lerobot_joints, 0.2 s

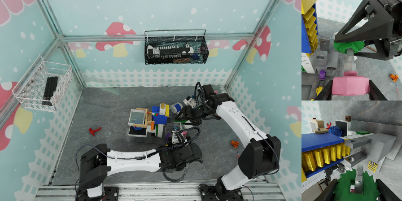R joints 14 92 83 -65 -42 19, 298 -114 216, 3 70 -71, 2 -71 -70, 62. L joints -79 101 76 -17 -53 -56, 220 -106 208, 86 -28 -42, -15 -94 31, 57. Camera -121 48 892, 63 -1 -77, -1 -100 0
{"right_j1.pos": 13.6, "right_j2.pos": 92.1, "right_j3.pos": 82.9, "right_j4.pos": -65.3, "right_j5.pos": -42.3, "right_j6.pos": 18.8, "right_grip.pos": 66, "left_j1.pos": -79.0, "left_j2.pos": 100.7, "left_j3.pos": 75.6, "left_j4.pos": -17.4, "left_j5.pos": -52.6, "left_j6.pos": -56.3, "left_grip.pos": 61}

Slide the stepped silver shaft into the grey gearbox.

{"right_j1.pos": 13.7, "right_j2.pos": 91.5, "right_j3.pos": 82.6, "right_j4.pos": -65.2, "right_j5.pos": -42.3, "right_j6.pos": 18.9, "right_grip.pos": 22, "left_j1.pos": -79.0, "left_j2.pos": 100.7, "left_j3.pos": 75.6, "left_j4.pos": -17.4, "left_j5.pos": -52.8, "left_j6.pos": -56.3, "left_grip.pos": 18}
